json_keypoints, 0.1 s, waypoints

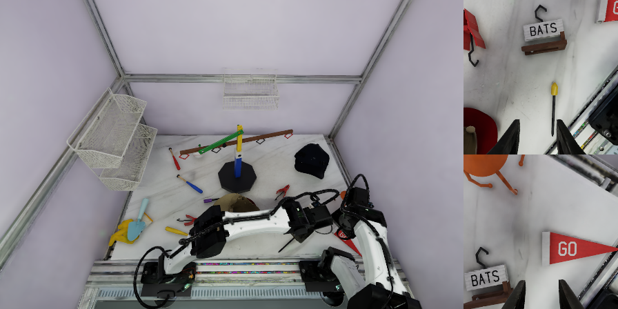R 152 -386 93, 23 -26 -94, -85 -53 -6, 34. L 137 -184 125, 30 -28 -91, -79 -61 -8, 39. Camera -130 74 885, 64 -2 -77, -1 -100 1
{"right": {"points": [124.8, -354.1, 205.5, 175.4, -371.5, 94.7, 129.6, -400.0, 91.5]}, "left": {"points": [100.6, -150.5, 234.8, 113.5, -201.7, 123.1, 160.0, -166.0, 127.6]}}

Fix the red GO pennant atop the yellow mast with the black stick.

{"right": {"points": [125.3, -358.4, 193.3, 173.7, -374.6, 81.4, 128.2, -403.1, 78.8]}, "left": {"points": [97.0, -166.3, 222.9, 102.0, -220.0, 111.9, 148.3, -186.0, 112.4]}}
